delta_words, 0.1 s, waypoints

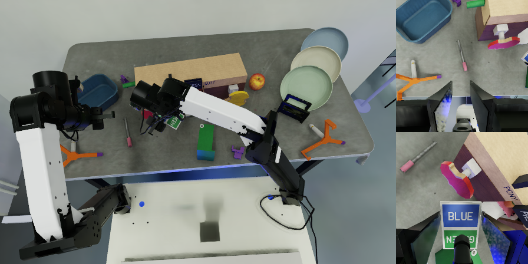R -122 623 408, -19 87 46, 51 -31 80, 57. L -306 543 325, -4 89 45, 100 0 10, 25. Camera 819, -1 88 47, 100 1 0

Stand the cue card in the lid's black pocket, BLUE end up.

R right 18 up 52 away 42 tipaway 11 cw 12 tipleft 11 close 40 L right 0 tipaway 0 close 1
